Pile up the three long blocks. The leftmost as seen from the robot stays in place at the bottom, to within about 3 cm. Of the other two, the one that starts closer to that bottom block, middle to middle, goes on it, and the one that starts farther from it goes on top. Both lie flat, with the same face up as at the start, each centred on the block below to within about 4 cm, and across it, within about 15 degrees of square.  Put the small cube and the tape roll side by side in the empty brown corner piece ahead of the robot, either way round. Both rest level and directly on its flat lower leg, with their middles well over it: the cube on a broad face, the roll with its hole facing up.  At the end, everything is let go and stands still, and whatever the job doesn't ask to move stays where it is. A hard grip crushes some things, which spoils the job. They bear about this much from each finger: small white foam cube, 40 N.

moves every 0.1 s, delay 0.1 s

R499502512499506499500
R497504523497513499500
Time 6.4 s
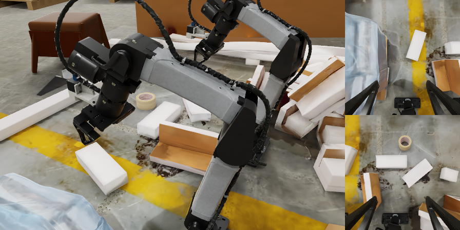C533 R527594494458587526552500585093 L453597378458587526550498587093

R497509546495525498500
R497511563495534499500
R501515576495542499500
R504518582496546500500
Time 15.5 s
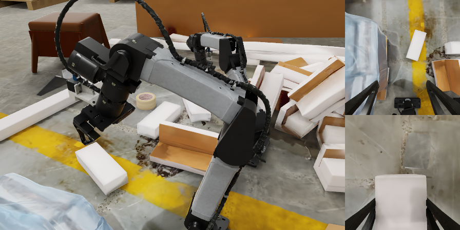C533 R538646575517591538589502455083 L453597378458587526550498587093

R423466460497458504500
R425468454498457504500
R424468450499456505500
R427468444500456506500
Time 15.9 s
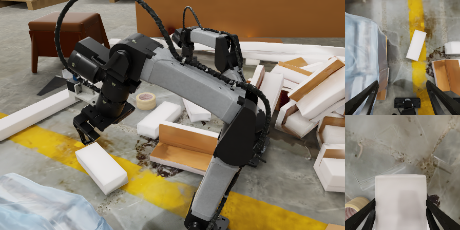C533 R514637563497592538600505496083 L453597378458587526550498587093

R430471440500455505500
R434476435500455505500
R437479433500455505500
R441482428500455505500
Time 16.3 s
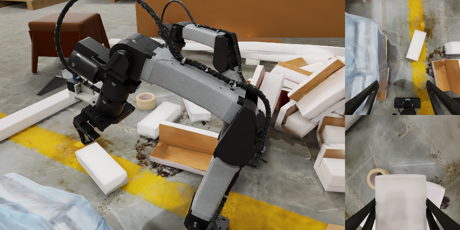C533 R492628544476591533591510540083 L453597378458587526550498587093

R444481426501454506500
R449482421501454507500
R452481418502453508500
R456482415502453509500
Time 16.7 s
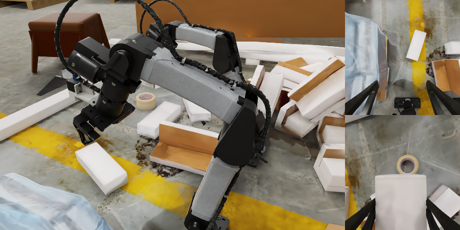C533 R476624520461591518564513576083 L453597378458587526550498587093

R459481414503453510500
R465484411503452511500
R471486410504452511500
R479489408504451512500
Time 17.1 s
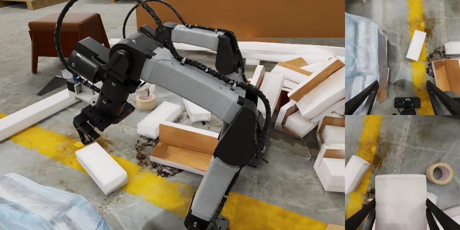C533 R466621493452588498522514597083 L453597378458587526550498587093

R483491407504451512500
R493497406504450512500
R500502407505450511500
R513514412506450508500
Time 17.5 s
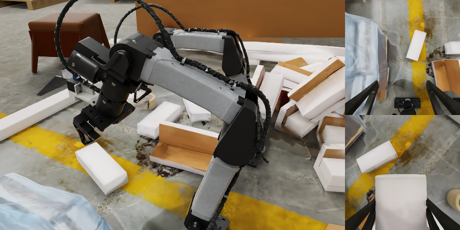C533 R464621464453586478473510596083 L453597378458587526550498587093

R521521418507451507500
R534533432508454503500
R543542444510456500500
R546542461510462497500
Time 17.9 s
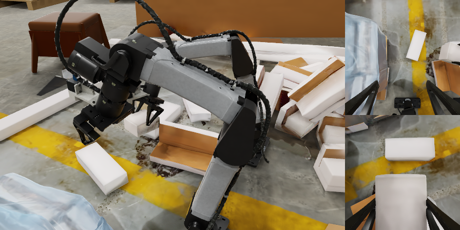C533 R474631440468588465431504573083 L453597378458587526550498587093

R544540474511467496500
R537532486510475497500
R532527493509480497500
R518514496505487499500
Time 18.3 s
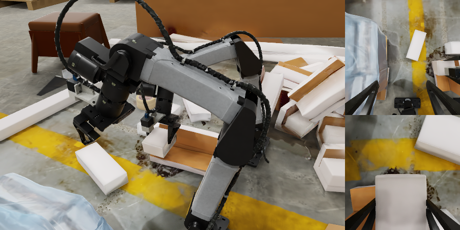C533 R489645431487593466412505548083 L453597378458587526550498587093

R507505497503492501500
R501500497501495501500
R501500496500497501500
R502500495
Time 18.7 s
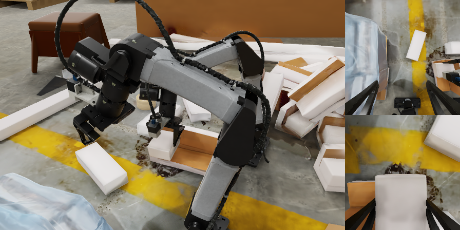C533 R492647432489595470409503541083 L453597378458587526550498587093

R502500495
R502500496
R501500497
R501500498
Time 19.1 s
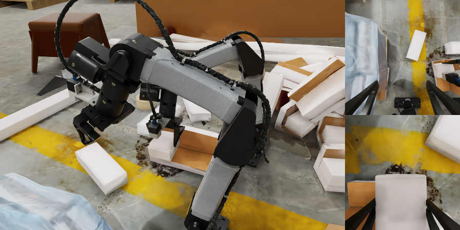C533 R493647431489595470408502539083 L453597378458587526550498587093

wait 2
R501501503
R501502507
R501503510
R500504511499501499500
R500506510
R499508507
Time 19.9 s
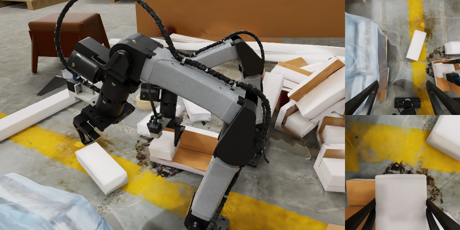C533 R493648433490595470408503539083 L453597378458587526550498587093

R500510504
R499511502
R498511502
R498511502
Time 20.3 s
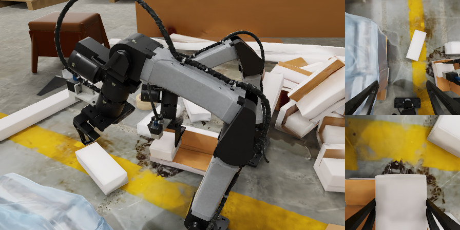C533 R494650434490595470408503539083 L453597378458587526550498587093

R497510502
R497510502
R498508502499501499514
R498508502499501499511
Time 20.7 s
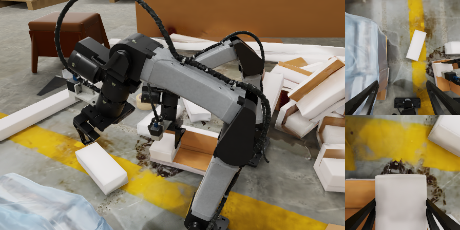C533 R493651434489595469408502539084 L453597378458587526550498587093

R499507502499501499507
R499506502
R499506502
R499505502
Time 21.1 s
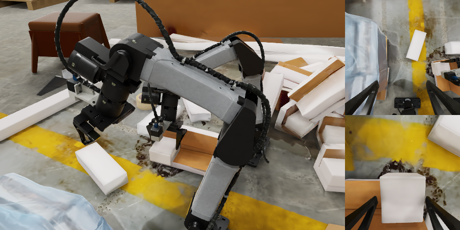C533 R493652434489595469408502539093 L453597378458587526550498587093

R499505502
R500505502
R500505501
R500504500
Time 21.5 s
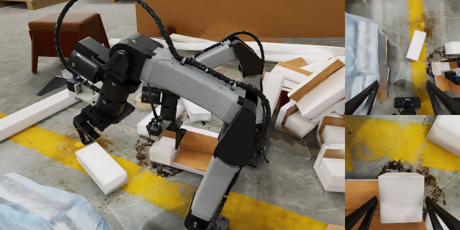C533 R493652434489594469408502539093 L453597378458587526550498587093

R500502500
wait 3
R500487500
R500475500
R495454504499500501500
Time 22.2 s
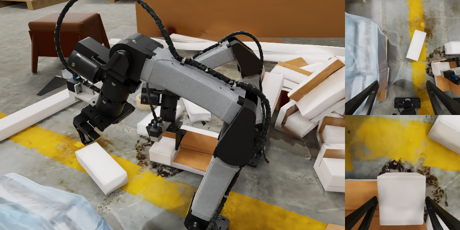C533 R493652434490594469408503539093 L453597378458587526550498587093

R493438509498500501500
R487433528493500503500
R486438544490500502500
R489458561486500501500
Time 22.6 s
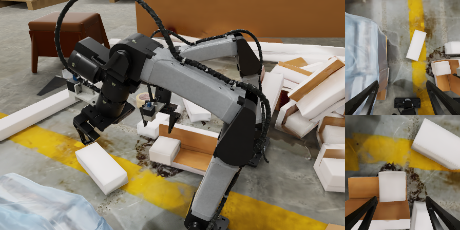C533 R485633440481592466409497541093 L453597378458587526550498587093

R493472568484499501500
R500494567483498502500
R502507566482498504500
R506524561483499505500
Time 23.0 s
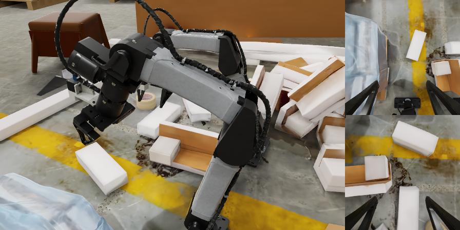C533 R479627467474586455412498547093 L453597378458587526550498587093

R506533559483499506500
R508541547486500506500
R507544538488500506500
R504537518492499505500
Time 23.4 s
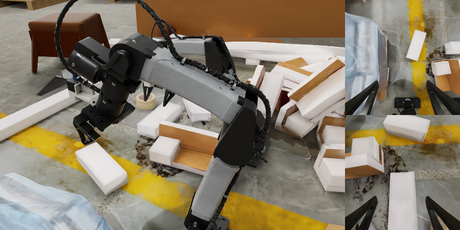C533 R482640490470577444415504552093 L453597378458587526550498587093

R500532505495498504500
R497519495497497503500
R496507495498498503500
R497501495
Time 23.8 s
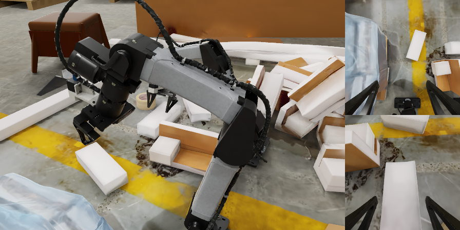C533 R483650495467573440414504552093 L453597378458587526550498587093

R499500494
R500500494
R501500494
R501499495
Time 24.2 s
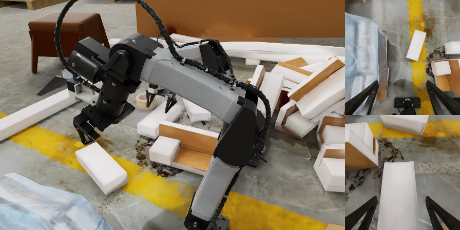C533 R483650495466573440414502551093 L453597378458587526550498587093

R501500495
R501500496
R502500497
R502500498
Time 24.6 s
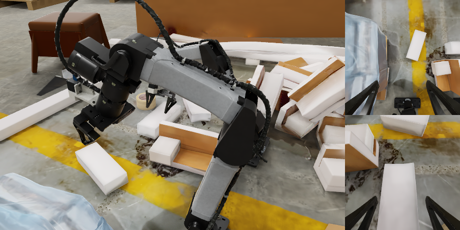C533 R482650494466572439414502551093 L453597378458587526550498587093

R502500499
hold
hold
hold
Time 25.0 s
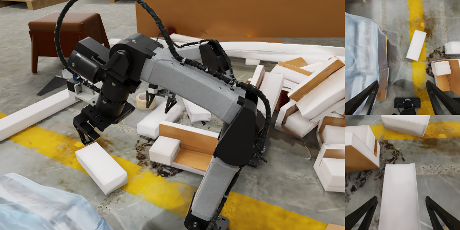C533 R483650493467572439414503551093 L453597378458587526550498587093

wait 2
R502507498500499500500
R503514495
R502516496
R497511500503499502500
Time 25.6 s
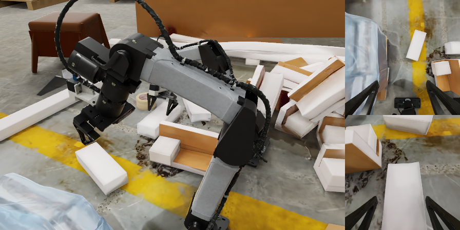C533 R485653491469571437414508550093 L453597378458587526550498587093

R493503504504499504500
R493500505504499504500
R495500504504499503500
R495499504503499503500
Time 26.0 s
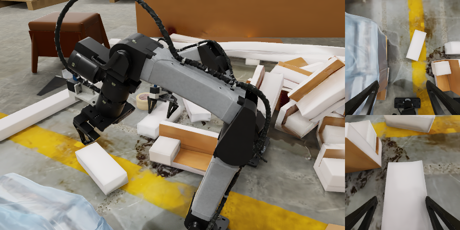C533 R485655491469571437414507550093 L453597378458587526550498587093

R496499504503499503500
R496499504503499503500
R496499504503499503500
R497499503502500502500
R498499502
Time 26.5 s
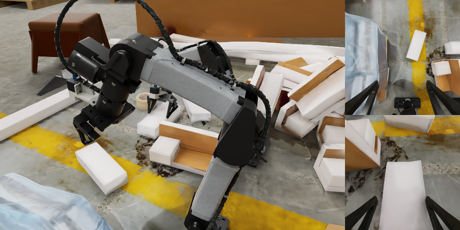C533 R484656491468571438413505550093 L453597378458587526550498587093

R499499501
hold
hold
hold
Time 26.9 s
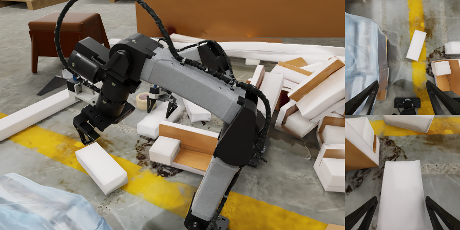C533 R484656492468572438413504549093 L453597378458587526550498587093

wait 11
R500498501
hold
R499499501
R499509501
R499519501
R499519501
R499515501
R499510502
R499510501
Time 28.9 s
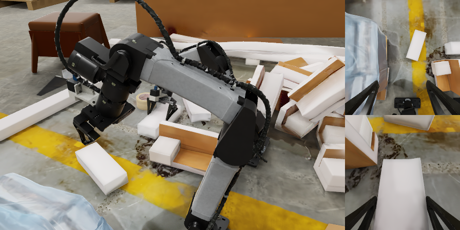C533 R484658492467572439413503549093 L453597378458587526550499587093

R500509501
R500509500
R501508500
R501508500
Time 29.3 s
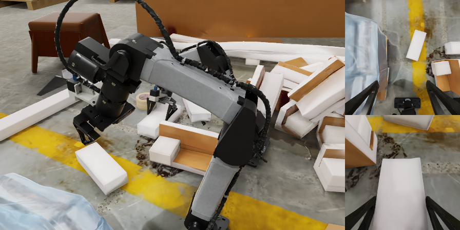C533 R483659492467572439413502550093 L453597378458587526550499587093

R501507500
R501505500
R501502500
hold
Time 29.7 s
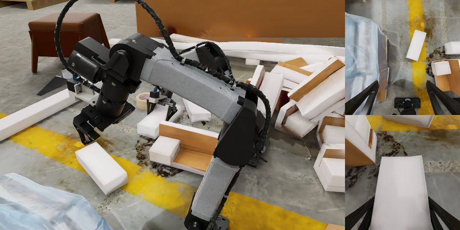C533 R483661492468572438413503550093 L453597378458587526550499587093

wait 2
R500499500501500500495
R500499500500500500495
R500499500500500500492
R500499500500500500492
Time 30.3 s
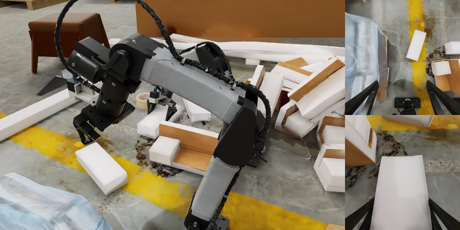C533 R483661492468572438413503550089 L453597378458587526550499587093

R500499500500500500492
R500499500500500500492
R500499500500500500495
R500499500500500500495
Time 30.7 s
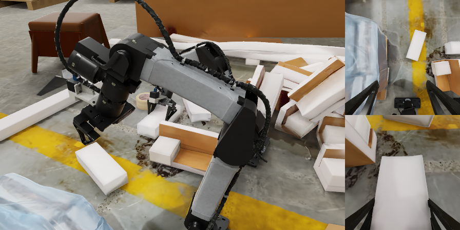C533 R483661492468572438413503550087 L453597378458587526550499587093

R499490500501500500506
R498481499
R485470494503501500500
R471460489505502500500
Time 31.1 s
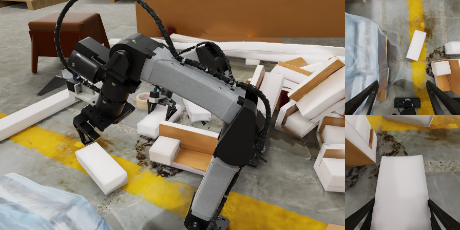C533 R483660492468572439413504550087 L453597378458587526550499587093

R454451476507503501500
R444447465508505501500
R443449455507509500500
R444453451505511500500
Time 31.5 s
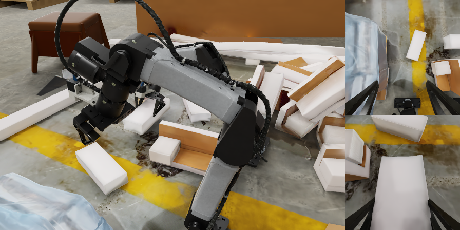C533 R468648484467576445413499550087 L453597378458587526550499587093

R446461448503514501500
R445464448503516503500
R446476443500517503500
R446480440499517504500
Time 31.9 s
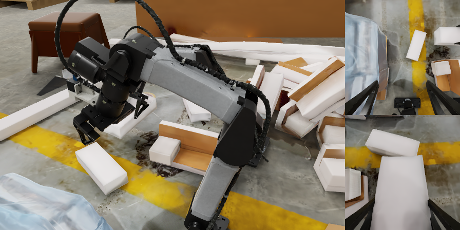C533 R453638463465579450417499556087 L453597378458587526550499587093

R447489437497517505500
R448496435495517505500
R452505435494517504500
R455510434493516505500
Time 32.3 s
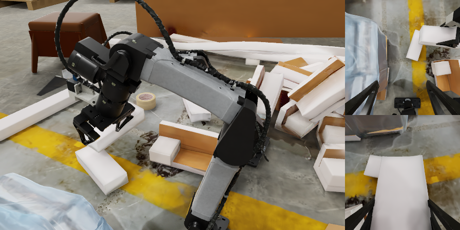C533 R442636439460579453424501565087 L453597378458587526550499587093

R461511445493515506500
R466510456493513507500
R473513478495510507500
R477517493497508507500
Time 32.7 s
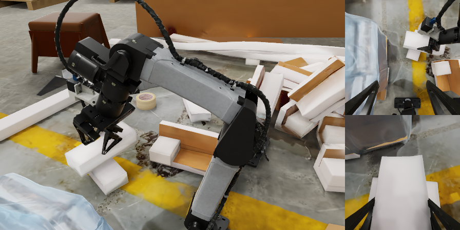C533 R436643418457577453431505572087 L453597378458587526550499587093

R480512504498506507500
R482505505499504507500
R482497504499503508500
R484499504500502508500
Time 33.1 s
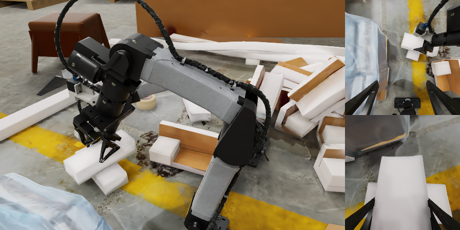C533 R434648416455576454434507575087 L453597378458587526550499587093

R486501505500502507500
R488502505500501506500
R488499505500501506514
R489498505500501506507
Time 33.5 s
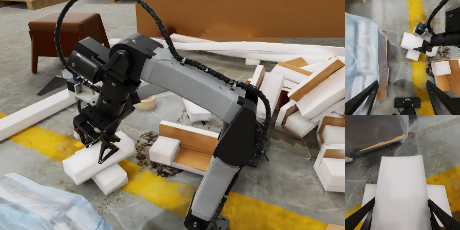C533 R433649416454576454434506575088 L453597378458587526550499587093

R489498505500501505505
R489497504500501505500
R488496504500501506500
R488496504500501506500
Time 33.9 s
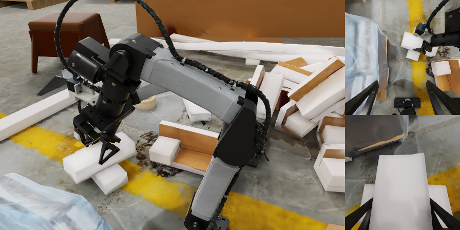C533 R433650417454576454434506575093 L453597378458587526550499587093

R489490504500501505500
R492486503500501504500
R495477501
R497468500
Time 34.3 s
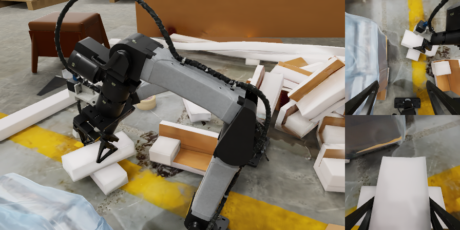C533 R431648418451574454435504576093 L453597378458587526550499587093

R498473500
R501484500
R504498500501500497500
R505503500501500496500
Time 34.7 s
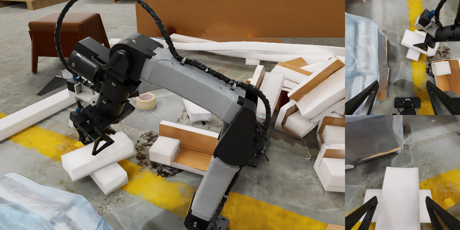C533 R429641417448572454435502576093 L453597378458587526550499587093

R503501500
R502498499
R501496499
R500497499
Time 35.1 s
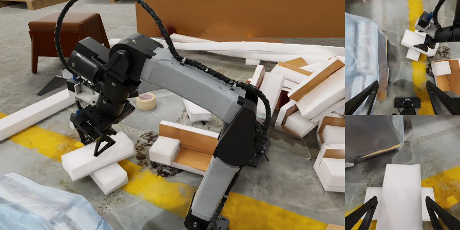C533 R430641418450574454435503576093 L453597378458587526550499587093

hold
hold
hold
R499494509500502500495
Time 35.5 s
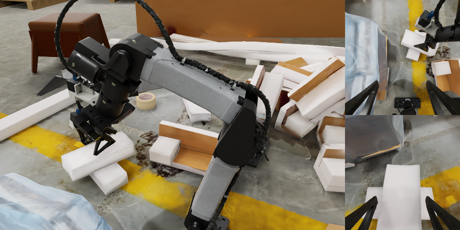C533 R430641418450574455435503576093 L453597378458587526550499587093

R497489519500504500495
R495488543501509499492
R494491566502513497492
R498500585502517495492
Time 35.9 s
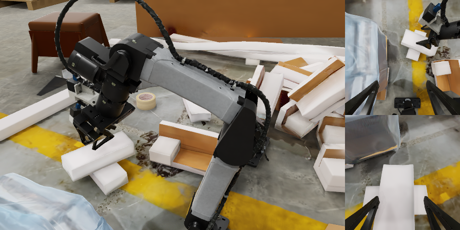C533 R429637424448574457438502579084 L453597378458587526550499587093

R503508592503519493492
R510514590502519492492
R513514585502518492492
R516513582502517493492
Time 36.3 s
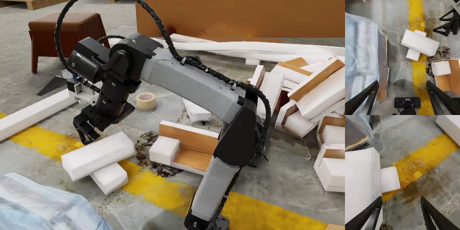C533 R428638454444577471456502590073 L453597378458587526550499587093

R519513582502517493492
R524512583501518494492
R526511583501518494492
R531511581501518494492
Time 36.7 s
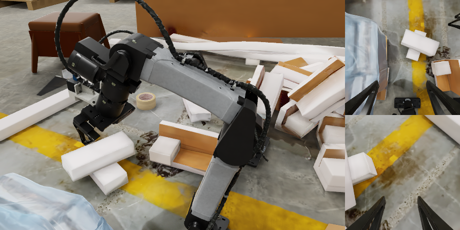C533 R434642482444581483475503597061 L453597378458587526550499587093

R536513578501518493493
R540514575500518493500
R543516573500518493500
R544520565499516493500
